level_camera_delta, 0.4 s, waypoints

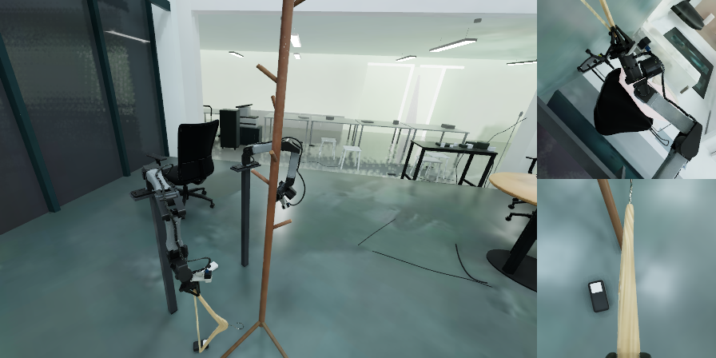R -291 932 796, 45 89 -4, 4 -6 -100, 12. L 54 714 1314, -47 32 -82, 47 -70 -54, 59. Camera 1417, 2 38 92, 100 -5 0

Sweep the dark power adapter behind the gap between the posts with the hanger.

R489525516495492506488 L500500500500500500501
